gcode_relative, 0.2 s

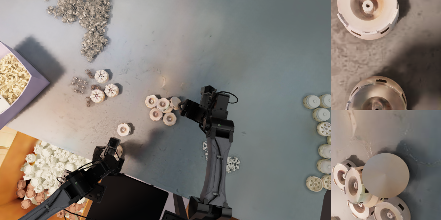R 500 -68 108, 17 53 -83, 2 -84 -54, 80. L 206 160 50, 41 -5 -91, -7 -100 2, 82. Camera 383 -11 897, 9 4 -99, 36 -93 0

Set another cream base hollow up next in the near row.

T1 G91 G1 X0.5 Y1.4 Z1.4 A0.0 B-0.2 C-0.1 S79.7
T2 G91 G1 X44.4 Y-33.6 Z27.1 A-5.6 B1.0 C-10.6 S82.9
